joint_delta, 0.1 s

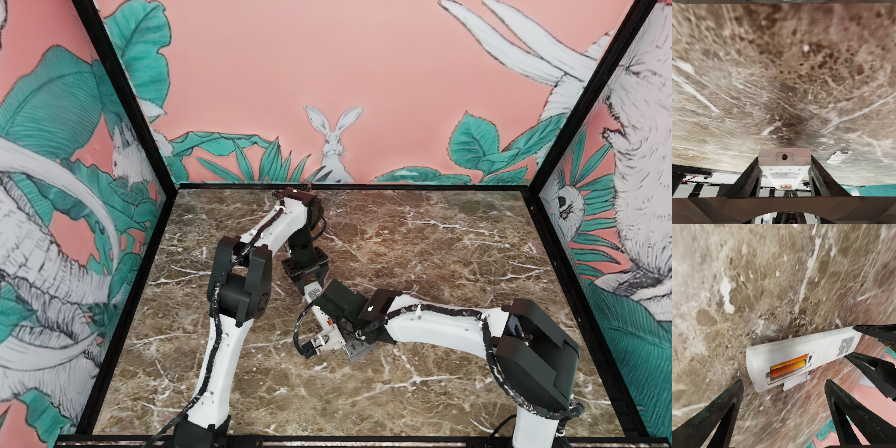R joints 60 108 74 -35 12 -65, 249 45 63, 36 21 -91, 78 48 41, 84. L joints -24 140 121 -87 15 -48, 366 124 39, -36 -16 -92, 50 -87 -4, 47. Camera -109 61 881, 63 0 -78, 1 -100 0

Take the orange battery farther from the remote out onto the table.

R500500500499500500499 L499485497502507497482
